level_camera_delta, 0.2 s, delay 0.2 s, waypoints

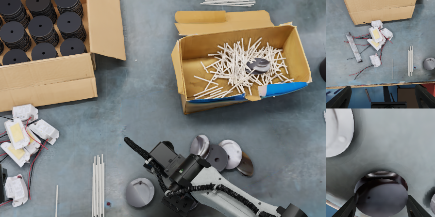R 55 1043 143, 0 100 0, 55 0 84, 71. L -347 760 135, -1 90 44, 100 -2 5, 94. Camera 1071, 0 94 33, 100 0 0

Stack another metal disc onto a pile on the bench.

R500501499500499500517 L500500500
